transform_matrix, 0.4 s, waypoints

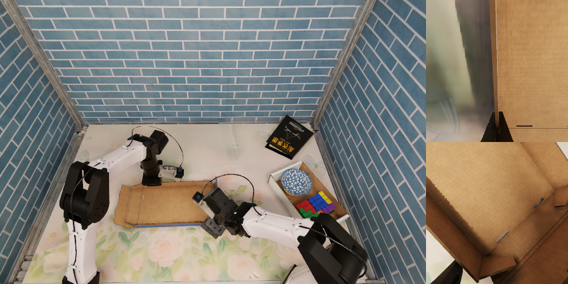R 244 -75 47, 43 27 -86, 78 -60 20, 80. L 384 152 34, 1 1 -100, -100 -3 -1, 3. Camera -119 -62 895, 64 -1 -77, -1 -100 0
right matrix: 0.461 0.777 0.428 0.244 0.756 -0.597 0.268 -0.075 0.464 0.200 -0.863 0.047; gripper: 0.080
left matrix: 0.026 -1.000 0.005 0.384 -1.000 -0.026 0.007 0.152 -0.007 -0.005 -1.000 0.034; gripper: 0.003

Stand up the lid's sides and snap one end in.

right matrix: 0.448 0.754 0.480 0.257 0.727 -0.620 0.295 -0.068 0.520 0.217 -0.826 0.060
left matrix: 0.020 -0.998 -0.065 0.376 -0.999 -0.022 0.036 0.158 -0.037 0.065 -0.997 0.006; gripper: 0.000
